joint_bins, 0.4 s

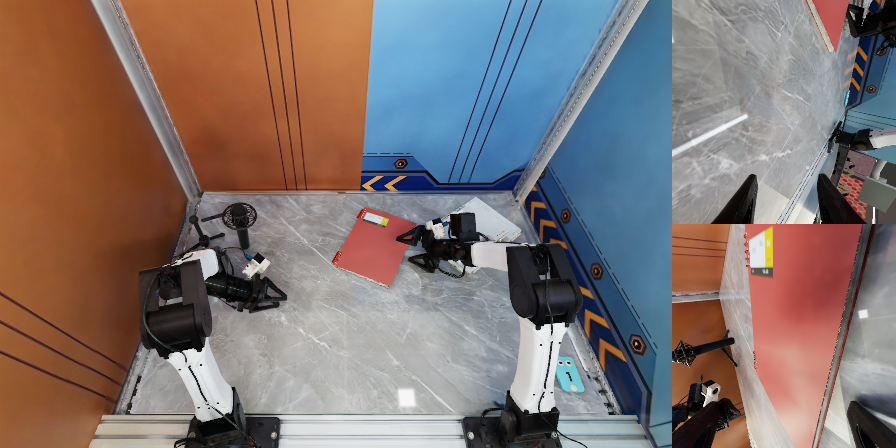R joints 5 124 73 2 -48 48, 474 -133 52, 36 78 -51, -19 -47 -86, 94. L joints 13 110 64 -61 56 22, 297 231 74, 2 -84 -54, 0 -54 84, 45. Camera -111 77 890, 63 0 -77, 0 -100 0

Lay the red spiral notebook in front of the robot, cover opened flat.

135 132 137 129 132 135 255 128 128 128 128 128 128 121
